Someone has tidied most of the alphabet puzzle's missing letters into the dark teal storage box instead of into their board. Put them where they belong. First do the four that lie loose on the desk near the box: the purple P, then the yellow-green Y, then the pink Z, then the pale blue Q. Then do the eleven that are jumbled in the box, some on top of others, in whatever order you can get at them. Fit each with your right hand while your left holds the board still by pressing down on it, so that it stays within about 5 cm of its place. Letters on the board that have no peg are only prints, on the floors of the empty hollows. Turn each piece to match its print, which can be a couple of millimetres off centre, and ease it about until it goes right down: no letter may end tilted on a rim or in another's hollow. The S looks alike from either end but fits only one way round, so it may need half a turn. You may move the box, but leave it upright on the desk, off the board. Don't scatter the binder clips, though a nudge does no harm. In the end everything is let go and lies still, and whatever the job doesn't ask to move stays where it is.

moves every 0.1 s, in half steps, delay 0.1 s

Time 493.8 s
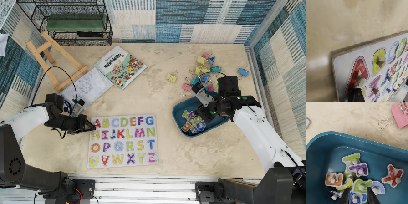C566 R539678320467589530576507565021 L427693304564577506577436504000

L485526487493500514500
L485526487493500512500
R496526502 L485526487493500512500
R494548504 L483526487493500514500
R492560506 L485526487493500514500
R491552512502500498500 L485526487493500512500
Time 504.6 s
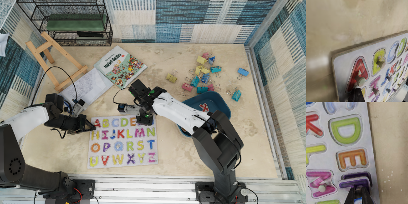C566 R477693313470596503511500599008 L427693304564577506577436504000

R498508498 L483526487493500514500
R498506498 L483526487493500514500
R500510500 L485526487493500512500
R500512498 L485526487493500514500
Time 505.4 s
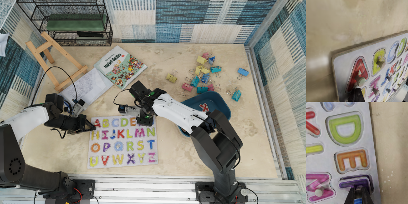C566 R477695313470595503510500599008 L427693304564577506577436504000

R498504498 L483526487493500514500
R500504498 L483526487493500514500
R502504498 L483526487493500512500
R502504498 L483526487493500514500
R502502498 L483526487493500514500
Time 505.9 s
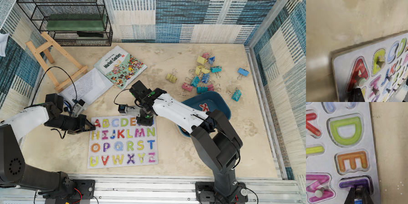C566 R476695313469595502509501600008 L427693304564577506577436504000

L485526487493500514500
L483526487493500514500
L483526487493500514500
L483526487493500514500
R498504500 L483526487493500514500
R494504504500502500500 L483526487493500514500
R492502506502502502500 L483526487493500514500
R490500506 L483526487493500514500
R488500509 L483526487493500514500
R488500511504502504500 L483526487493500514500
R488500511 L483526487493500512500
R488500511 L483526487493500514500
R490500508 L485526487493500514500
R490500510 L485526487493500514500
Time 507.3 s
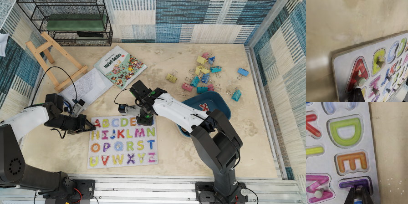C566 R476696314468595502509501600008 L427693304564577506577436504000

R492500510 L483526487493500514500
R494500508 L483526487493500514500
R494500508 L483526487493500514500
R494500508 L483526487493500512500
R494500508 L483526487493500514500
R494500508 L485526487493500514500
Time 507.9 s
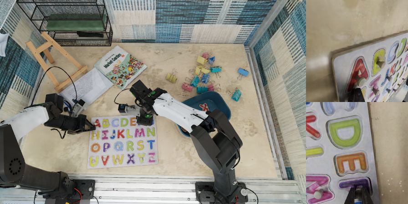C566 R476696314467595502510501600008 L427693304564577506577436504000

R494500508 L485526487493500514500
R494500508 L483526487493500514500
R494500508 L483526487493500514500
R494500506 L483526487493500514500
R494500506 L483526487493500514500
R496500506504500504500 L483526487493500514500
R498502504506500506500 L485526487493500514500
R498504504508500510500 L483526487493500514500
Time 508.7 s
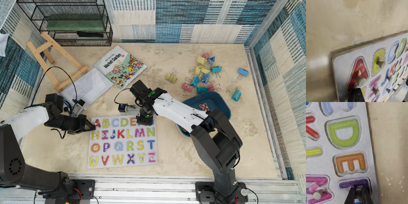C566 R476696314467594502511502599008 L427693304564577506577436504000

R498504502510498510500 L483526487493500514500
R500504502508498510500 L483526487493500514500
R500504502506498510500 L483526487493500514500
R502506500506498508500 L483526487493500514500
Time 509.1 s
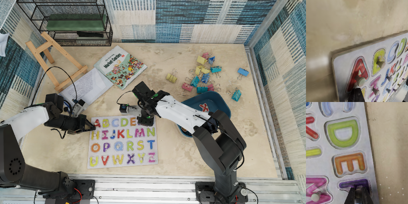C566 R476696314463593505511499599008 L427693304564577506577436504000

R504508496504498504500 L483526487493500514500
R502506496 L483526487493500514500
R502506496 L483526487493500514500
R502506498 L483526487493500514500
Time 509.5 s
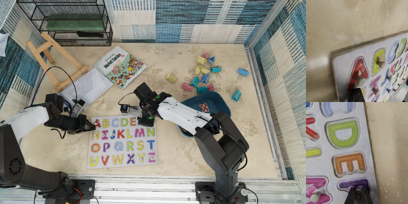C566 R476696314461592507511498599008 L427693304564577506577436504000

R504506498 L483526487493500514500
R504506498 L483526487493500512500
R502504496 L483526487493500514500
R502504496 L485526487493500514500
R502506496 L485526487493500512500
R502506498 L483526487493500514500
R502506498 L483526487493500514500
R502504498 L485526487493500514500
R502504498 L485526487493500514500
R502506498 L485526487493500514500
R502506498 L483526487493500514500
R502506496 L483526487493500512500
R502500498502498500521 L483526487493500514500
R500496500500500500521 L483526487493500514500
R502494498500500498514 L485526487493500514500
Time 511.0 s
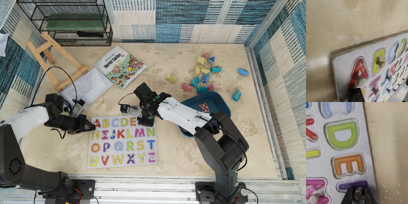C566 R475696315459591508511497599021 L427693304564577506577436504000

R510492492 L483526487493500514500
R510482490 L483526487493500514500
R512470491 L483526487493500514500
R512454491 L483526487493500514500
R512440491 L483526487493500514500
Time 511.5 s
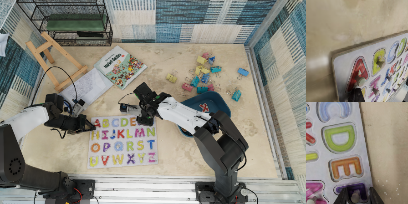C566 R475696315459591508512497599028 L427693304564577506577436504000

R514420489496496494500 L483526487493500514500
R515404487496492494500 L483526487493500514500
R539380482494482492500 L483526487493500514500
R565364475492474490500 L483526487493500514500
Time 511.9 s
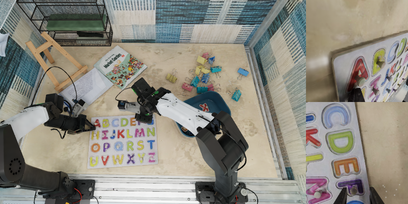C566 R474689317460591507511497599028 L427693304564577506577436504000

R591378466490470490500 L483526487493500514500
R608396459488470493500 L485526487493500514500
R610420449488470493500 L483526487493500514500
R606438445488468493500 L483526487493500514500
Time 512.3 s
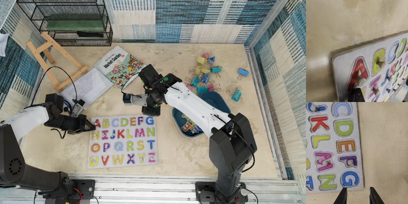C566 R484677318463593502502499600028 L427693304564577506577436504000

R604446443488466493500 L483526487493500514500
R602452443488468495500 L483526487493500514500
R605460441488468495500 L483526487493500514500
R605462439488468495500 L483526487493500514500
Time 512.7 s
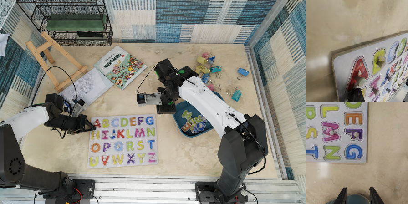C566 R498675317467594496492502600028 L427693304564577506577436504000

R599462439488468495500 L483526487493500514500
R599464439488466495500 L483526487493500514500
R597470440490468494500 L483526487493500514500
R593472440490468494500 L485526487493500514500
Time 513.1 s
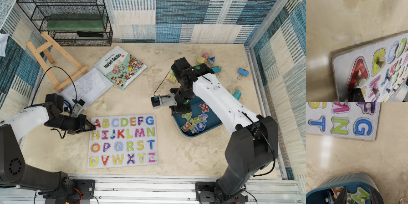C566 R512675315470595490482505598028 L427693304564577506577436504000

R575470443490474494500 L485526487493500514500
R558478447492476494500 L483526487493500514500
R548486448492478494500 L483526487493500514500
R544490448492480494500 L483526487493500514500
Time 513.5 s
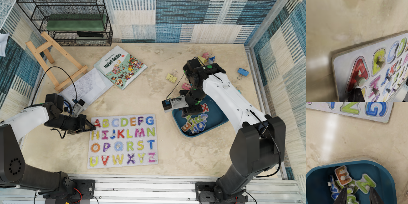C566 R522677313473595485473507596028 L427693304564577506577436504000

R540486456494484494500 L483526487493500514500
R534482462496486496500 L483526487493500514500
R528480465496486496500 L483526487493500514500
R528480465496488496500 L483526487493500514500
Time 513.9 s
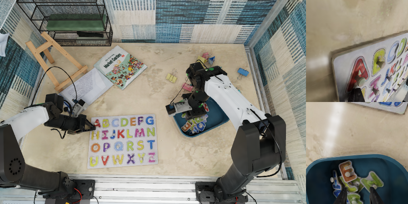C566 R526680311475595482468509594028 L427693304564577506577436504000

R528480465496488496500 L483526487493500514500
R528482465494490496500 L483526487493500514500
R525478467494490496500 L483526487493500514500
R519476467494492498500 L483526487493500514500
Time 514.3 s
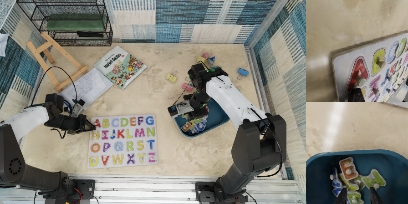C566 R528682311477596482466509593028 L427693304564577506577436504000

R516474465494494498500 L483526487493500514500
R514474465494494498500 L483526487493500514500
R514472465492494498500 L483526487493500514500
R514470465494494498500 L483526487493500514500
